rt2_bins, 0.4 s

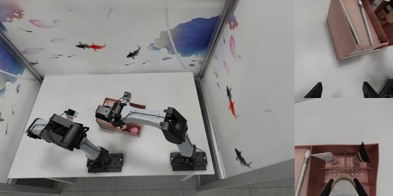R 233 98 166, 64 -14 -75, -26 -96 -5, 30. L 161 347 113, 46 -61 -64, -50 -78 38, 60. Camera -191 -20 990, 52 1 -85, -2 -100 -2

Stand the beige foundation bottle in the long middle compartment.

0 126 130 118 125 129 129 184 128 128 128 128 128 128 93
